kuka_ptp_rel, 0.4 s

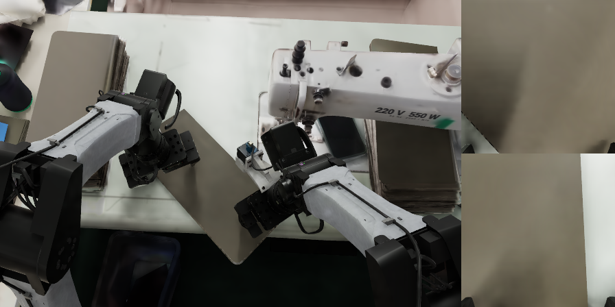R joints 25 97 52 -33 -12 -12, 273 -62 22, 9 28 -96, 62 -77 -17, 95. L joints -13 110 70 -46 8 -38, 342 128 20, 4 -14 -99, 41 -90 15, 95. Camera 15 -14 822, 42 2 -91, 6 -100 0

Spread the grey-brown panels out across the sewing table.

L: PTP_REL {A1 0.03, A2 -0.21, A3 -0.37, A4 0.15, A5 0.00, A6 0.03}
